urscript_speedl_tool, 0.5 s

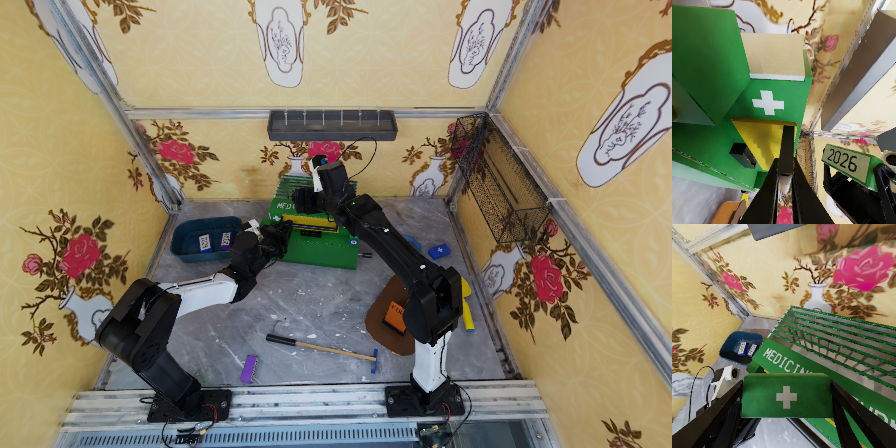R -76 585 592, -52 51 68, 85 30 43, 82. L -139 679 563, 47 9 88, 2 -100 9, 12. Camera 895, 1 77 64, 100 -1 0

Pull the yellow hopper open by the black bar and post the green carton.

speedl(in_tool([-0.140, 0.031, -0.074, -0.91, -0.37, 0.17]), a=5) # right
rq_move(39) # right
speedl(in_tool([-0.009, -0.029, -0.030, 0.00, 0.00, 0.00]), a=5) # left
rq_move(230) # left
